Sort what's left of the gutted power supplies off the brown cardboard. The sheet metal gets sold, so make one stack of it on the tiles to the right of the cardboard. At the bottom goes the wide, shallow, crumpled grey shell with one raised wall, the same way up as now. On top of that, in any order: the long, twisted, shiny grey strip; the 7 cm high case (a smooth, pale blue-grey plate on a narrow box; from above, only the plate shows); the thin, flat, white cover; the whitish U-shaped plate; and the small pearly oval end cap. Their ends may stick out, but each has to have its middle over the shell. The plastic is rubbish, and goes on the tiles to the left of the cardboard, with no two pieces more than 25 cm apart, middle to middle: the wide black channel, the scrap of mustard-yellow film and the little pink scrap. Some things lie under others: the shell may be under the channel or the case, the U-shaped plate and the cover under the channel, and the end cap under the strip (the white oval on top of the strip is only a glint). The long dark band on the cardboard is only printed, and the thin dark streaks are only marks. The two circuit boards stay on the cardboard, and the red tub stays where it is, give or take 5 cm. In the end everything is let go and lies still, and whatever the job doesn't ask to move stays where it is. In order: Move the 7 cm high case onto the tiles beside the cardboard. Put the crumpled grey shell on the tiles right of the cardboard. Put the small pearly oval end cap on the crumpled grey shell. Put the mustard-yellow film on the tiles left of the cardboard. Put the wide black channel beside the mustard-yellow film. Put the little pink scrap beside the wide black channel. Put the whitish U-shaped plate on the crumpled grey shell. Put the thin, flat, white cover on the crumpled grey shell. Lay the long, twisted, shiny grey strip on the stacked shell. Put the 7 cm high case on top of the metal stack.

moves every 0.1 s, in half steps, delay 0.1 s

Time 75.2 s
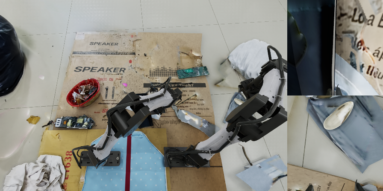C567 R629675326512599503531499405045 L508706314463593506592535515003

L504504499
L504504499
L507494502501498496498
L511484502502498493498
L515464505502498493498
L518446508503498490498
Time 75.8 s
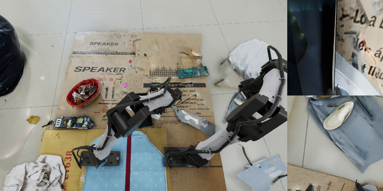C567 R629675326512599503531499405045 L508706314463593507592536515003

L524424508506498487499
L528402507507498485499
L521396499506498487499
L516400492503498490499
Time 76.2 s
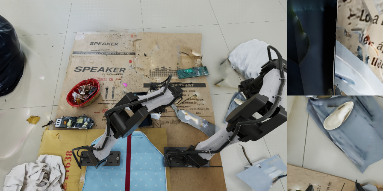C567 R629675326512599503531499405045 L508699313461592505591538515002

L514428493503498490499
L519452500504498488499
L520462501504498488499
L519464500504498488499
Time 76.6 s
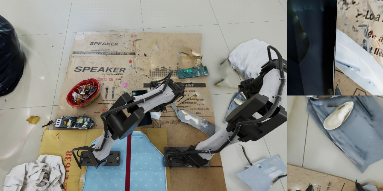C567 R629675326512599503531499405045 L507692313460591504591539514002

L522464501506498487499
L519466500506498487499
L515468501505498490499
L513478500504498492499
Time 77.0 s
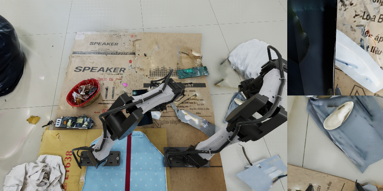C567 R629675326512599503531499405045 L508690313463593505592536515002

L508492497
L503502497
L501502497
hold
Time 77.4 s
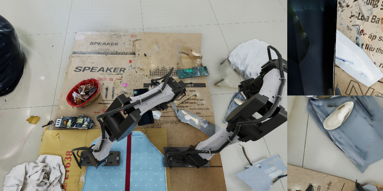C567 R629675326512599503531499405045 L509688313465593506593534516002

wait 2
L481476505503500497499
L462448512508500493499
L422440520505500496499
L388448530
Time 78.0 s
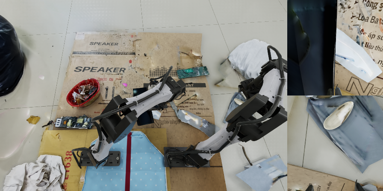C567 R629675326512599503531499405045 L508683313469595509594529518002

L359468534495502510499
L350478533493506515499
L348480532493510515499
L343478531491510516499
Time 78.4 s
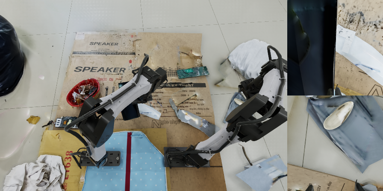C567 R629675326512599503531499405045 L487674319469595507593529522002

L341480530491510516499
L343484529490512514499
L342490523488514515499
L342492523488514513499
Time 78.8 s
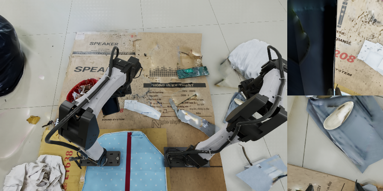C567 R629675326512599503531499405045 L463670324466594504592532524002

L344498520488514513499
L343502519487514511499
L346510515487514511499
L345514513486514509499
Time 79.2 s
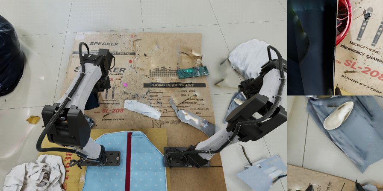C567 R629675326512599503531499405045 L438668330464593503591534525002

L347522513486514509499
L350530514484514508499
L351540518483514506499
L351546522482514504499
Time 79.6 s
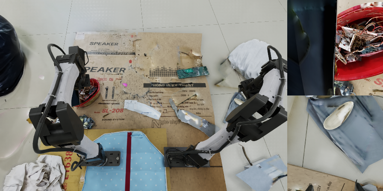C567 R629675326512599503531499405045 L413669333462592503590536526002

L351550524487514505499
L353554523488512502499
L357560522488512502499
L358566524489512500499
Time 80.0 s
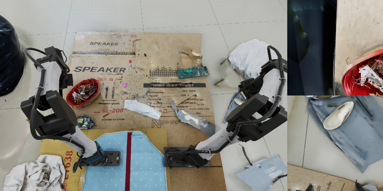C567 R629675326512599502531499405045 L389675337459591502589539525002

L359574521491512499499
L359580521493510498499
L366588519493510498499
L373592518495510498499
